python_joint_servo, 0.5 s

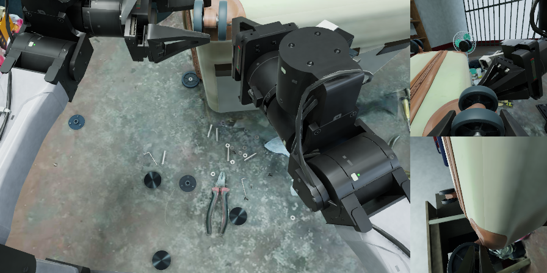R joints 30 72 83 -27 8 95, 359 -44 512, 88 37 -29, -29 -5 -96, 8. L joints -9 93 88 4 80 7, 360 10 524, 3 -100 -2, -99 -2 -11, 52. Camera 57 -16 913, 34 2 -94, 6 -100 0
right.servo_j([0.527, 1.262, 1.448, -0.466, 0.136, 1.660])
right.gripper.move(0.008)
left.servo_j([-0.151, 1.622, 1.539, 0.078, 1.397, 0.125])
left.gripper.move(0.052)

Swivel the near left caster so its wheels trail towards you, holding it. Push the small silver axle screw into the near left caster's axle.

right.servo_j([0.549, 1.269, 1.469, -0.460, 0.106, 1.673])
right.gripper.move(0.001)
left.servo_j([-0.154, 1.626, 1.543, 0.079, 1.406, 0.129])
left.gripper.move(0.045)
